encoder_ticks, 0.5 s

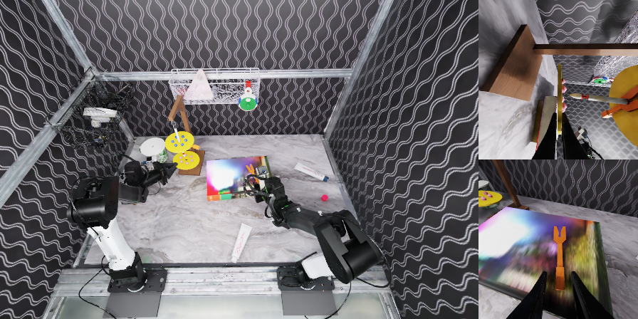R joints 25 81 27 25 4 2, 353 -151 107, 83 31 -47, 35 -94 0, 36. L joints 7 110 43 51 51 -79, 448 229 116, 70 -69 -18, 13 -12 98, 5. Camera -126 -70 867, 63 0 -78, -1 -100 -1
2338,2973,2358,2336,2098,2070,36,2128,3301,2541,2630,2624,1150,5

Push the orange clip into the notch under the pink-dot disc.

2333,2987,2360,2351,2092,2070,36,2128,3301,2541,2630,2624,1150,0
